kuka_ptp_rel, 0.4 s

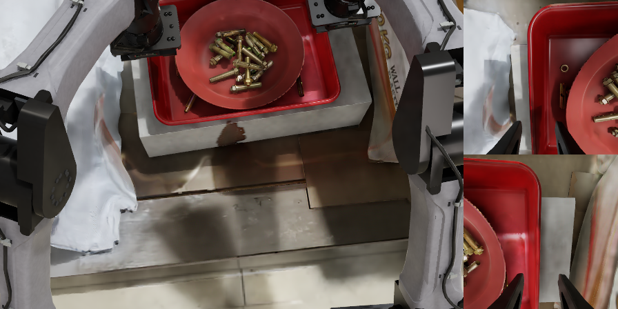R joints 7 127 112 -62 3 1, 484 -206 186, 23 -2 -97, 8 -100 4, 37. L joints -22 128 114 -64 -6 -26, 456 94 185, 22 3 -97, 7 -100 -1, 36. Camera 1 -13 907, 34 -1 -94, -7 -100 -1

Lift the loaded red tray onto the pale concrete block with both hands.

R: PTP_REL {A1 -0.07, A2 -0.23, A3 -0.38, A4 0.42, A5 -0.20, A6 -0.03}
R: GRIP(37.7)
L: PTP_REL {A1 0.05, A2 -0.06, A3 0.09, A4 -0.07, A5 0.01, A6 0.00}
